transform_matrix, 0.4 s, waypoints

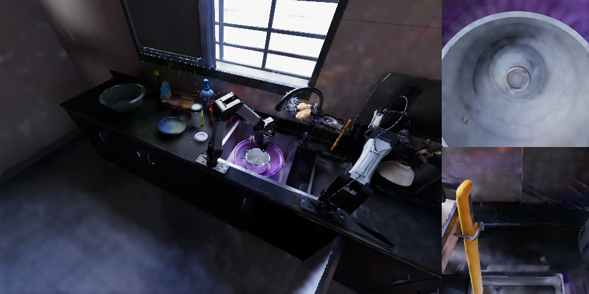R 275 -347 513, 85 2 -53, 2 -100 0, 92. L 266 103 207, 22 -12 -97, -50 -86 -1, 81. Camera -573 -56 1068, 61 33 -73, 47 -88 -1
right matrix: 0.525 0.020 0.851 0.275 0.007 -1.000 0.019 -0.347 0.851 -0.005 -0.525 0.513; gripper: 0.092
left matrix: 0.835 -0.502 0.223 0.266 -0.487 -0.865 -0.124 0.103 0.255 -0.005 -0.967 0.207; gripper: 0.081

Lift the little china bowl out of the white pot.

right matrix: 0.525 0.020 0.851 0.275 0.007 -1.000 0.019 -0.347 0.851 -0.004 -0.525 0.513
left matrix: 0.775 -0.593 0.219 0.294 -0.571 -0.805 -0.159 0.084 0.271 -0.001 -0.963 0.058; gripper: 0.080
